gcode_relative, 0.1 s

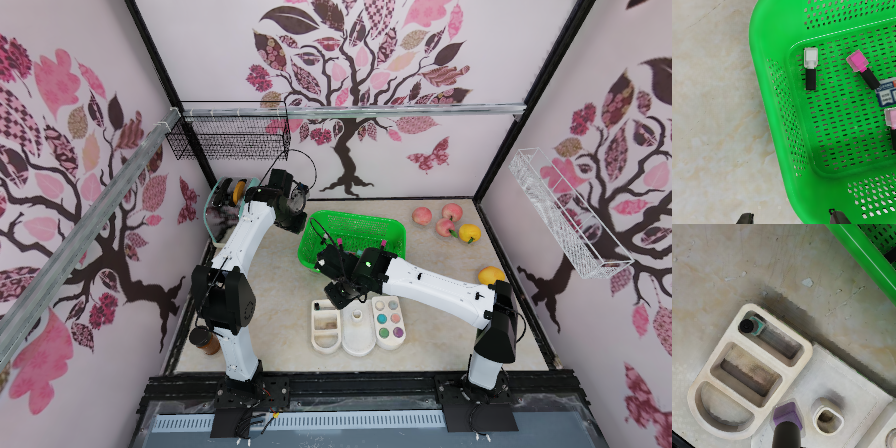R 206 60 189, 27 24 -93, 62 -78 -2, 14. L 437 192 213, 42 -19 -89, -44 -90 -2, 35. Camera -132 65 887, 64 0 -76, -1 -100 -1

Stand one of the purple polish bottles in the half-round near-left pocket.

T1 G91 G1 X-15.3 Y8.6 Z-12.7 A-0.3 B0.0 C5.8 S0.0
T2 G91 G1 X0.0 Y0.0 Z0.0 A0.0 B0.1 C-0.2 S35.6
